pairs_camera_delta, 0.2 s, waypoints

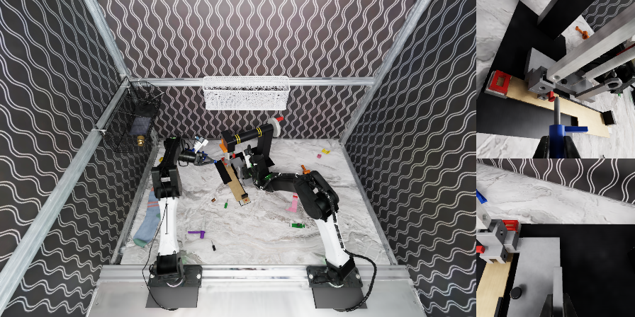R 42 34 1049, -36 -29 89, 91 -33 26, 7. L -141 13 1038, 92 19 33, 32 11 -94, 13. Camera 900, 0 -63 -78

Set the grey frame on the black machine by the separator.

R: position x=-1 y=-3 z=-5 rotation rx=+0.7 ry=-0.5 rz=+0.4 grip=-7 | L: position x=+0 y=+0 z=+0 rotation rx=+0.0 ry=+0.0 rz=-0.1 grip=-13
